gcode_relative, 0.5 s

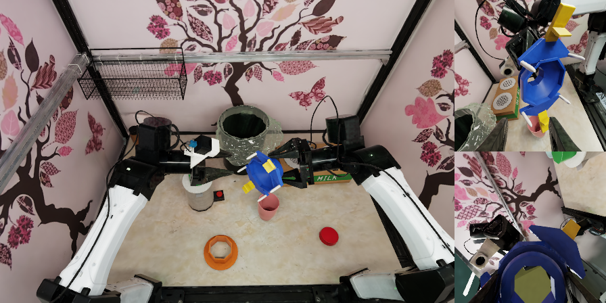R 242 -64 398, 1 97 -24, -37 -23 -90, 65. L 238 60 423, 9 -97 -21, -96 -3 -27, 45. Camera -132 62 905, 65 0 -76, -2 -100 -1

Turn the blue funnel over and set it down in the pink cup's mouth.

T1 G91 G1 X0.0 Y0.0 Z0.0 A0.0 B0.0 C0.0 S23.9
T2 G91 G1 X8.7 Y-37.8 Z-7.4 A-0.2 B-0.5 C0.1 S35.6
